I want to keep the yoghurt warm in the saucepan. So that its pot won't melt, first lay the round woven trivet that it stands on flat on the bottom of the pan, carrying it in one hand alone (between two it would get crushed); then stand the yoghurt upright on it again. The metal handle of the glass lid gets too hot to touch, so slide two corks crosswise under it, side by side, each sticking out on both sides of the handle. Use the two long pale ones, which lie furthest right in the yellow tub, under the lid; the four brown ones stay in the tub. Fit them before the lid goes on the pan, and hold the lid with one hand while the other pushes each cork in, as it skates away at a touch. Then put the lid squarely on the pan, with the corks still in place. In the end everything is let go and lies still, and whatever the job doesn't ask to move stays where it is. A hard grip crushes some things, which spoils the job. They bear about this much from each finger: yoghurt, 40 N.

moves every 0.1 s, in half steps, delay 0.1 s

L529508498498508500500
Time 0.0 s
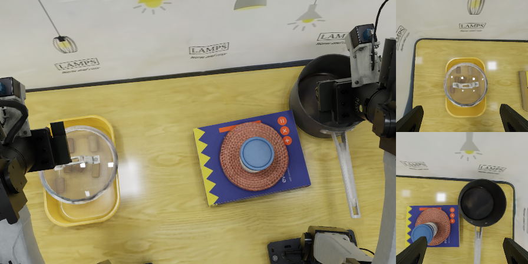C576 R561682317491586550599501516092 L426684296492587548599501515093

L555514496498518502500
L600524492495530503500
L631522489497538504500
L647524487498542502500
L647528487498540502500
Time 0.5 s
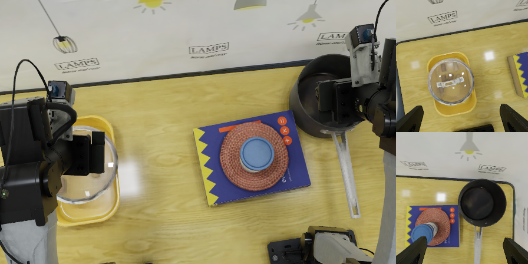C576 R561682317491586550599501516092 L449690294504590543599501487093

L647532489495538503500
L647534489495536503500
L645536491493534503500
L647542493492534503500
L649542493492536503500
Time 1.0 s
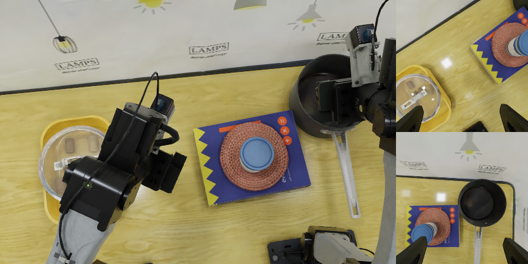C576 R561682317491586550599501516092 L482698291516592535588502453093

L650540494492538503500
L650540500494538501500
L655532506496538497500
L637538518499530496500
L621544530499522496500
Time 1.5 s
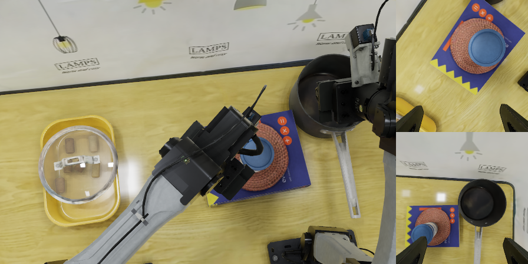C576 R561682317491586550599501516092 L512711292520595523571502430093

L588542533499514496500
L570536532501510494500
L545512521503506492500
L531494509503504492500
L524482501503504492500
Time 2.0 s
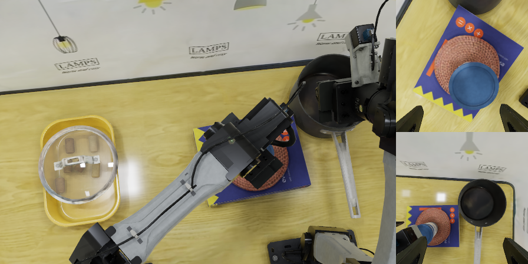C576 R561682317491586550599501516092 L522721297520596520568501427093

L524482501503504492500
L522482503503504492500
L522484503503504492500
L518488501503504494500
L510494499
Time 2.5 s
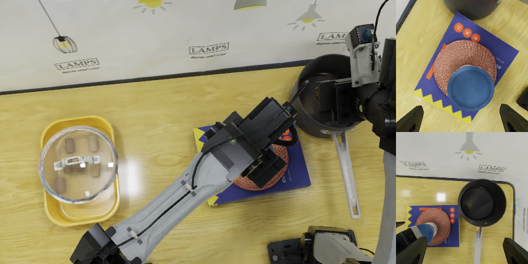C576 R561682317491586550599501516092 L524719297522595521568501426093

L504498499
hold
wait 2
L504536499497498504500
L509572493495498505500
L506602489493498509495
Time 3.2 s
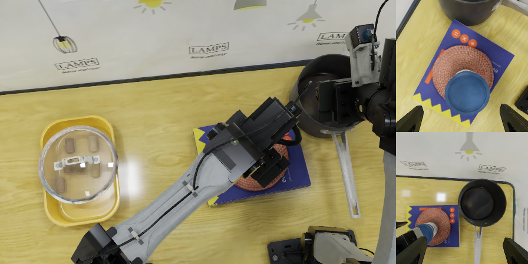C576 R561682317491586550599501516092 L527719298526594523566500425093

L494616483490496513495
L488594486493494509490
L484572488495494507490
L481548489495494507490
L481536489495494507490
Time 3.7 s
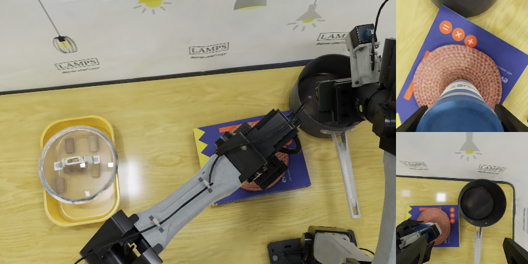C576 R561682317491586550599501516092 L529735297524595521565500424079

L483528489495494507490
L483526489495494505490
L484526488495494505491
L484526488495494505495
L487482492498494502495
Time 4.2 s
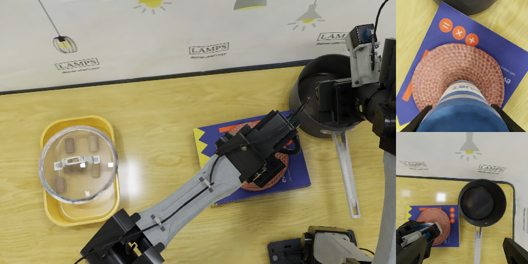C576 R561682317491586550599501516092 L529736297524595521565501424070

L491438495502494498495
L475420506503494496505
L468406526507492491500
R494526487491478493500 L423426541505486493500
R490550472484458486500 L379446553503478496500
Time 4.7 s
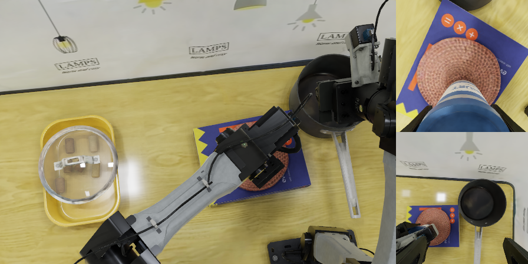C576 R561683317491587549599501517092 L526731297521596518566500425070

R483584453473428476500 L354458570507472495500
R476600442468406469500 L349474569507470497500
R473608435466392467500 L351486563505470497500
R471608435467384465500 L356488562505472497500
R474618442469388463500 L362514557502476498500
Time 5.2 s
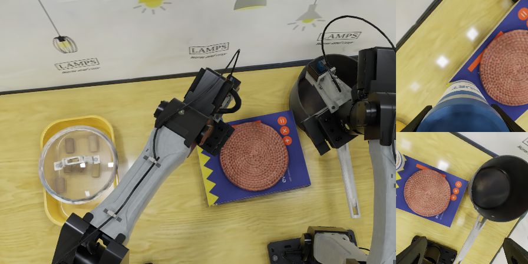C576 R557703307488597521580497560092 L499728313517596523581500441070

R478628446470392459500 L371538550500480498500
R481632463475408460500 L394566537498490500500
R485630476479424461500 L409590525
R492610489487448468500 L432600512494502499500
R497590493490464472500 L445594502492504499500
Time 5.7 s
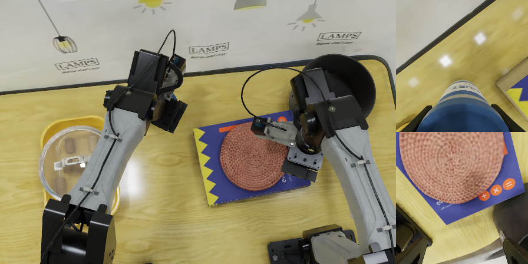C576 R550730298504600498528501596092 L476739325515595527588500452070

R502548498497480481500 L467560503498504498500
R506522499498490488500 L486534512505502497500
R506504501501496492500 L493512505
R504504503 L492506497
R502504502 L490506488
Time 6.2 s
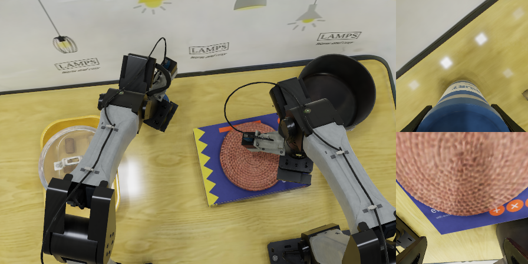C576 R549738297513599496517502598092 L472749329516595528587500450070

R500504502 L490506488
L490506488
L490506488
L489502492
L491500495
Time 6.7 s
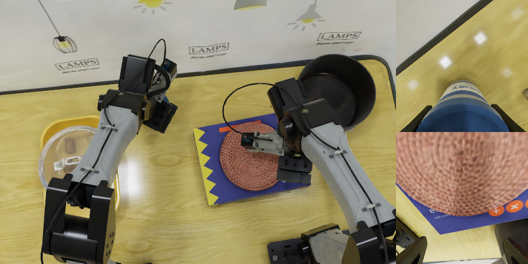C576 R549739298515599496516501599092 L472749328517595528587499450070

L493500495
L493500495
L493500495
L493500495
L494502497
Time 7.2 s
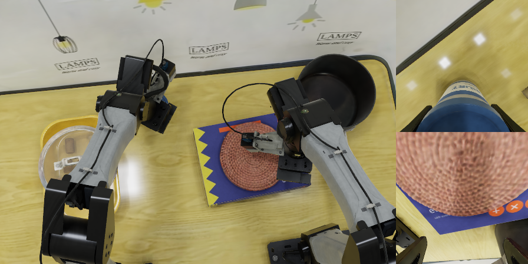C576 R549739298515599496516501599092 L471749328517594528587499450070

L496500497
hold
hold
R496522497 L501490506502500500523
R491542493500502502500 L504480513504500501523
R489552490 L501442508508500499513
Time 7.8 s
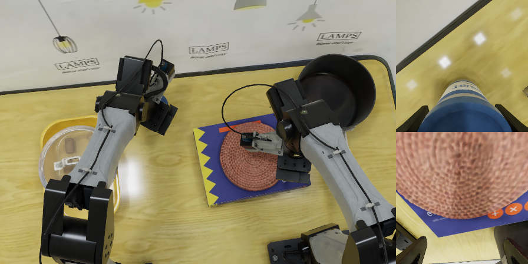C576 R549741298515599497516500599092 L471749327517595527587499451085

R489548492 L497402504512502498500
R473524508502502502500 L488358498519500497500
R457500520505502505500 L479334495523500495500
R443496518503502507500 L456356471519498495500
R435496515501506506500 L438388455517496494500
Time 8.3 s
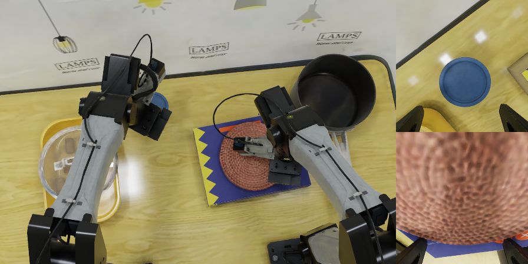C576 R544747299517599499513499599092 L464729320515595529589500454092

R431496514499508508500 L421410446519492493500
R429496514499508508500 L416424441522492491500
R429498514501508510500 L414432437520494489500
R427498514501508510500 L416432437520496489500
R427498514501508510500 L417420444526498490500
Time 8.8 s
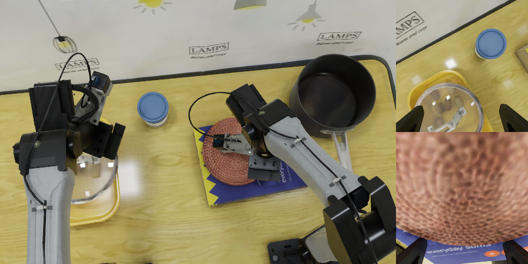C576 R534747301518598499513499599092 L441713306512590542595503468092

R425498513499508510500 L416408451531500492500
R428498512499510510500 L418408456531504492500
R430498512499510510500 L419408462531504494500
R438496509499508510500 L437434475527508492500
R446496508499508510500 L451458487522512491500
